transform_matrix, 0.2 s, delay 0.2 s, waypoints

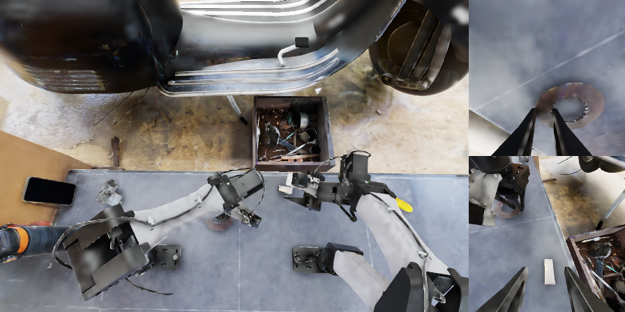R 204 -161 71, 18 75 -64, 97 -23 0, 55. L 157 37 23, 0 3 -100, -87 49 2, 26. Camera 87 1 775, 30 1 -95, 2 -100 -1
right matrix: 0.146 0.974 0.175 0.204 0.620 -0.228 0.751 -0.161 0.771 -0.001 -0.637 0.071; gripper: 0.055
left matrix: -0.491 -0.871 -0.003 0.157 -0.871 0.491 0.030 0.037 -0.025 0.017 -1.000 0.023; gripper: 0.026

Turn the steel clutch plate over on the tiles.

right matrix: 0.114 0.957 0.268 0.225 0.496 -0.289 0.819 -0.135 0.861 0.040 -0.507 0.096; gripper: 0.056
left matrix: -0.295 -0.956 0.007 0.177 -0.926 0.284 -0.248 0.036 0.235 -0.080 -0.969 0.063; gripper: 0.021
